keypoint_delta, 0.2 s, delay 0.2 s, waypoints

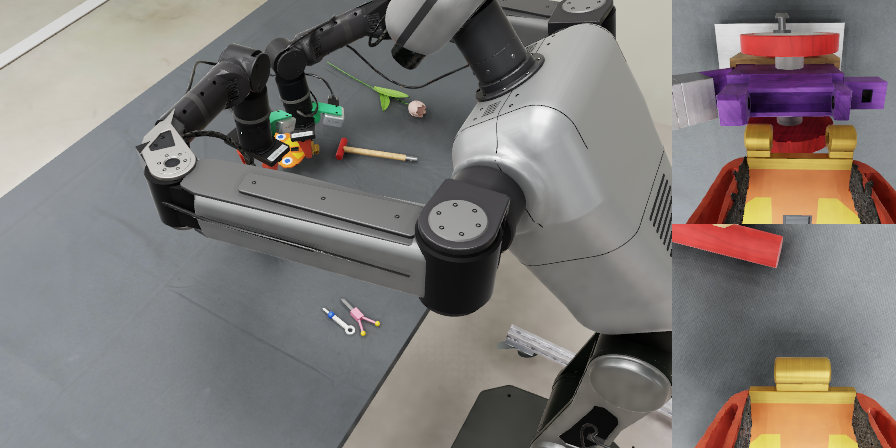R -65 932 1075, 17 98 3, 3 3 -100, 43. L -140 810 855, 2 100 4, 81 0 -58, 42. Camera 983, 0 74 67, 100 0 0

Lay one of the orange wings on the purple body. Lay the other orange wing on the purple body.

R500500500502502457499499542 L501505505462500520531500471
